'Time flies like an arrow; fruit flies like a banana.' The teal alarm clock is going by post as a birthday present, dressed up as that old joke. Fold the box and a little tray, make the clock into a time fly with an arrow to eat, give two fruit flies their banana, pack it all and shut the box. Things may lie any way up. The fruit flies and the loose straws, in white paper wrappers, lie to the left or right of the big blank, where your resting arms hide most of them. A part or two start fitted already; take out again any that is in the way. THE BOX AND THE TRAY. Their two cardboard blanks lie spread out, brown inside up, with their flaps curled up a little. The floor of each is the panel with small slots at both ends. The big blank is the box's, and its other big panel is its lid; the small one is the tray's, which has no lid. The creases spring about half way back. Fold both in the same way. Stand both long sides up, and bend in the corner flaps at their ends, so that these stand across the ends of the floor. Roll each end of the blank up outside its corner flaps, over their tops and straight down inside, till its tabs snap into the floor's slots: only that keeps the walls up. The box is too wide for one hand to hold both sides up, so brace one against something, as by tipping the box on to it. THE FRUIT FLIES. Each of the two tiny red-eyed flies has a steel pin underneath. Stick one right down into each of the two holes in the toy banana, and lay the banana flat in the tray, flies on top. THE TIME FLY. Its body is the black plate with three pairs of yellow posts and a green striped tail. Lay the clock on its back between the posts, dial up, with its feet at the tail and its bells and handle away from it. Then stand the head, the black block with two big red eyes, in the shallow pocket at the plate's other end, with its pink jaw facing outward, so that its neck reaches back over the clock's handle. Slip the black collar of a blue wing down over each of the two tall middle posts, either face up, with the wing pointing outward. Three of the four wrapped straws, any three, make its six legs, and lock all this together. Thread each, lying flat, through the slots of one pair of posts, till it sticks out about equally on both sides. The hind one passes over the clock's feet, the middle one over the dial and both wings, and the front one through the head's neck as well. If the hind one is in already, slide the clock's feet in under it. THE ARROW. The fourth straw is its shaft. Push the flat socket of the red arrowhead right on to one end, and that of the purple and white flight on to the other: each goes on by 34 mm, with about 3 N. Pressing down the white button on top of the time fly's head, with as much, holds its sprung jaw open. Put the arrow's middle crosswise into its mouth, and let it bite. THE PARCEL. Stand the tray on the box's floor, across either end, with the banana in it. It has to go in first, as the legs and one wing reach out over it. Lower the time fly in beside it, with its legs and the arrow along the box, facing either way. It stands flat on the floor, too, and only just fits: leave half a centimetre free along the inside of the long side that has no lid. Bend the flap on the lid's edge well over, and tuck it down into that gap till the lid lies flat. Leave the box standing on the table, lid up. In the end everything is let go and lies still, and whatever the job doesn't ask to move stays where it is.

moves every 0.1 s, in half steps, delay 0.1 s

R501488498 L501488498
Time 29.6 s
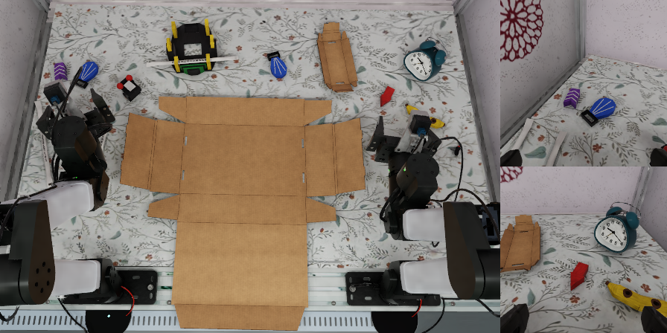C572 R586696343517520596598496483091 L403688352457524587590502543092

R500476496 L500478496
R500464494 L500464494
R500464494 L498452493
R501472496 L499450497
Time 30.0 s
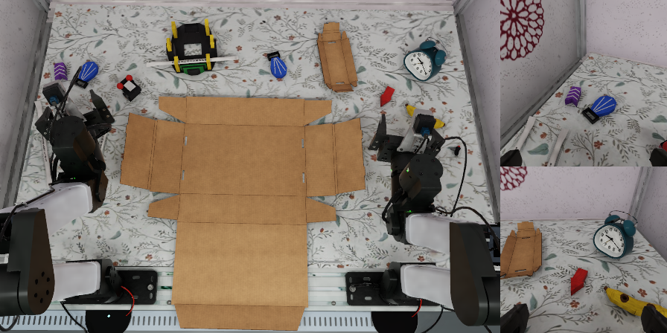C572 R586691342517518597598496483091 L403687350457525587590503543092

R501478496494500500500 L498452499
R501478496494500500500 L500452500
R500476496494500500500 L499452497
R492474499489498502500 L507452503497504501500
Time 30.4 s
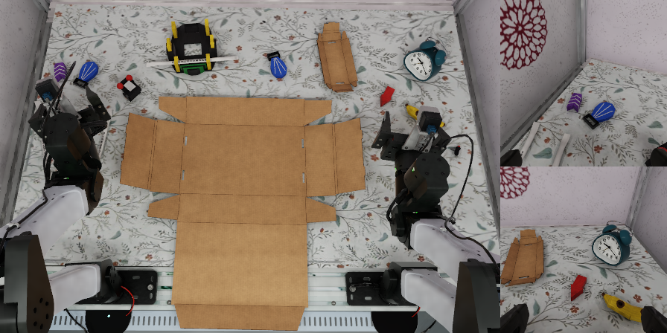C572 R586685341517517597598496483091 L403681349457525587590503543092

R483470500486496503500 L514454509494510504500
R475470499483496504494 L520456514492514505500
R469476497480496507494 L524458516489516507500
R453508495470492512485 L535472520482522508500
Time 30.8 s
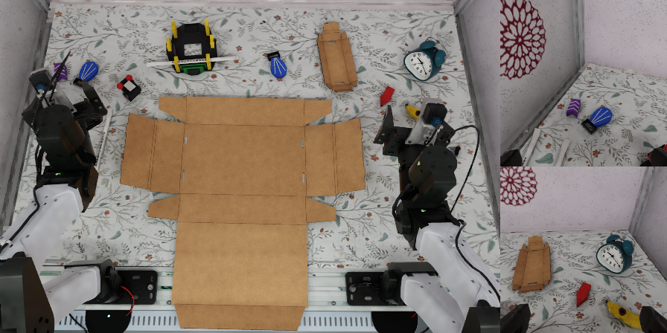C572 R583678341514519597599497486087 L404675350459526587591505541092

R440532494462492516488 L546482526477528510500
R447542493463492514494 L545490523479528511500
R444548490461494513488 L547500524476530512500
R442550491461494513488 L548510527474532513500
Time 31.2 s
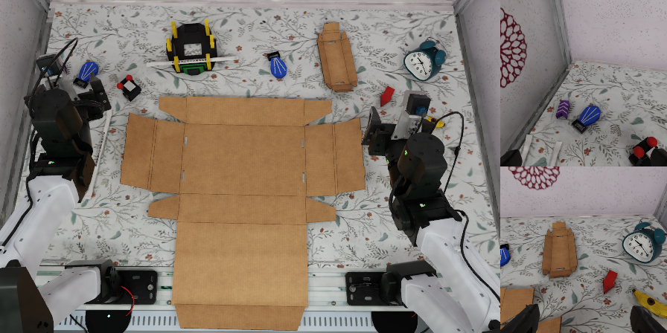C572 R573679341505534594600501495072 L409672354468533589595511530092

R445540492465496513494 L543510527477528510500
R441538486466496511487 L546506526477530510500
R441538482465498508487 L547506524477532510500
R441534482466498506493 L546502526479530511500
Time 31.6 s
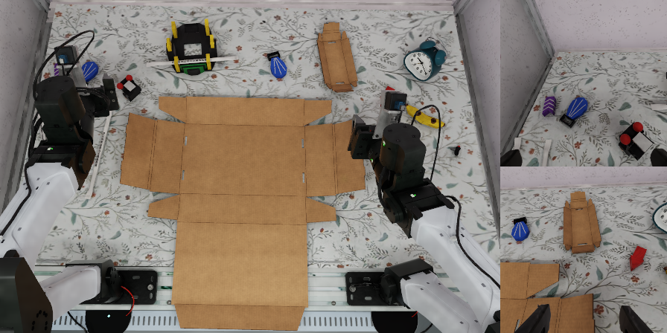C572 R563685339498548588600506500057 L413674357476542588597517518092

R440536477464498504486 L548504525479532511500
R442538472463500503487 L550506521477532510500
R443538470463500501493 L548504520479532509500
R443540464463502497485 L549504517479532509500
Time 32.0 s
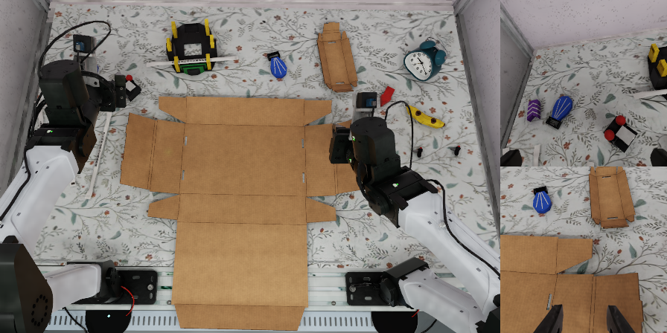C572 R549690336490564576599510505037 L420675361487552585597523500092

R445540460464502493485 L550506515480534507500
R445540458465502491492 L550506515480534507500
R449542455466502489486 L553506514481536506500
R452542452465504485486 L553506512481536506500
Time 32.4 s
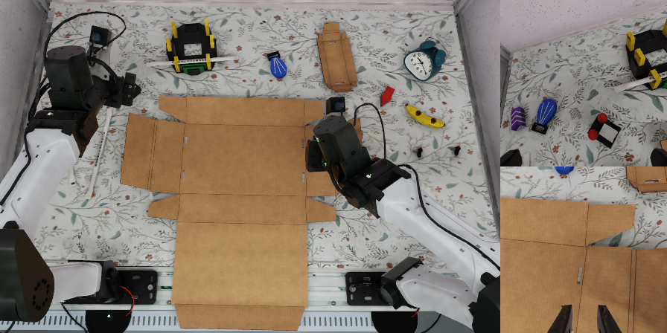C572 R538695331487575565599509508023 L425677363496559581596525486092

R451542449466504483493 L555506508481536506500
R462554454470504482492 L557506509481536506500
R473568460474506484492 L557506507479538505500
R485572466478506485500 L554506505480536503500
